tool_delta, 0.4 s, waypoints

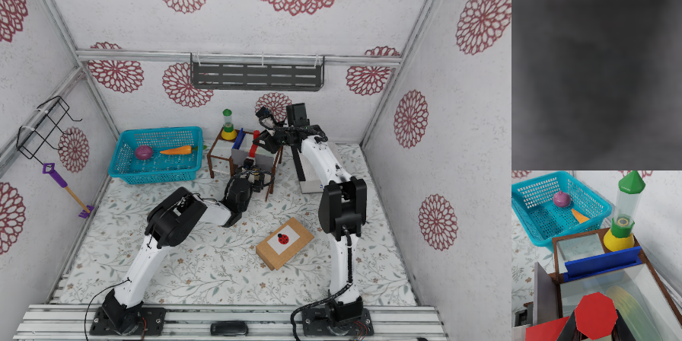R 19 649 684, -74 52 42, 50 0 87, 23. L 4 781 662, 26 5 96, 97 1 -26, 66. Camera 881, 1 77 64, 100 -2 0

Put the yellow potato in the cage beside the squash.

R500500500500500500482 L497501490499497500501
